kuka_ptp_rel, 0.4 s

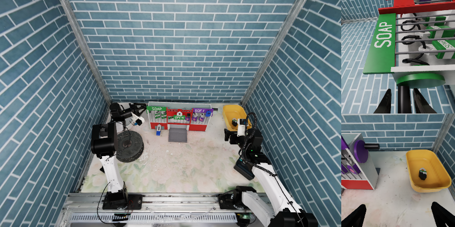R joints -4 52 32 -5 -3 -1, 329 -315 201, 91 0 -42, 0 -100 0, 93. L joints 9 123 72 54 72 89, 508 222 206, 45 -89 2, 5 0 -100, 32. Camera -126 60 893, 64 -1 -77, 0 -100 1

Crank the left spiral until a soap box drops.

R: GRIP(93.4)
L: PTP_REL {A1 -0.29, A2 -0.12, A3 -0.13, A4 -0.24, A5 -0.16, A6 -0.02}
L: GRIP(11.4)
